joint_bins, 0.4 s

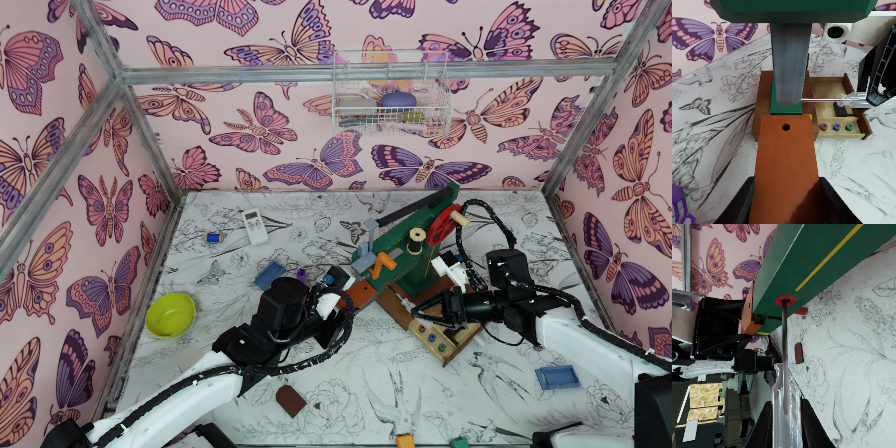R joints 14 77 39 -9 -64 30, 244 -81 177, 6 95 -31, 26 -32 -91, 18. L joints -39 62 35 -1 11 6, 257 60 192, 57 -69 -45, -77 -63 0, 44. Camera -108 70 880, 64 1 -77, 0 -100 -2

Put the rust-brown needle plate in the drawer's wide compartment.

128 128 128 127 128 127 11 127 119 124 122 125 128 89
